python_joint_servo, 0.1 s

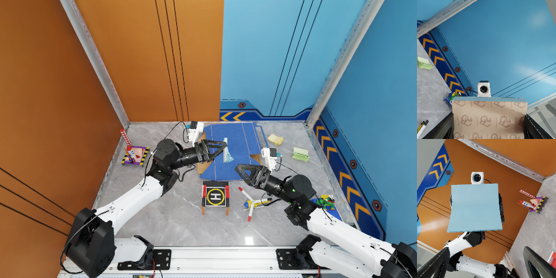R joints 35 54 25 42 -28 71, 219 -51 308, 43 88 19, 46 -3 -89, 89. L joints -30 75 50 35 46 -69, 275 7 355, 23 -96 13, -50 0 87, 75. Camera -135 49 875, 65 1 -76, 0 -100 -1
right.servo_j([0.618, 0.941, 0.442, 0.739, -0.484, 1.245])
right.gripper.move(0.089)
left.servo_j([-0.527, 1.306, 0.880, 0.619, 0.803, -1.204])
left.gripper.move(0.075)

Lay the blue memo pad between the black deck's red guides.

right.servo_j([0.658, 1.003, 0.511, 0.770, -0.422, 1.226])
right.gripper.move(0.090)
left.servo_j([-0.527, 1.299, 0.880, 0.617, 0.802, -1.204])
left.gripper.move(0.073)
